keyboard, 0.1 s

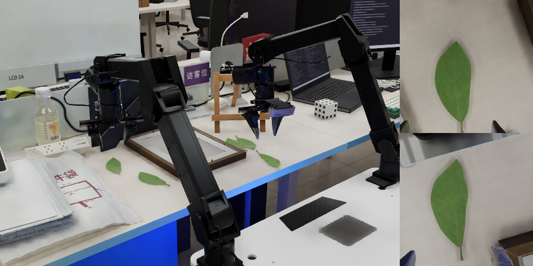R 190 546 1303, 6 97 -24, -92 -4 -40, 55. L -242 545 1231, -6 97 25, 96 -1 27, 60. Camera 627, 0 39 92, 100 0 0

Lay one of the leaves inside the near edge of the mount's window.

R> d1 s1 l1 L> x1
